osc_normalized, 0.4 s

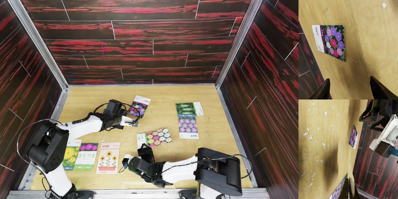R 223 -33 98, 90 17 -41, 38 16 91, 4. L 404 87 83, 57 -25 -78, -73 26 -63, 66. Camera -115 -64 883, 63 0 -77, -1 -100 -1

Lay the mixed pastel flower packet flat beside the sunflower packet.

[-0.037, 0.014, 0.002, -0.006, 0.011, 0.148, 1.00, 0.027, 0.049, 0.008, 0.010, -0.060, 0.053, -0.41]
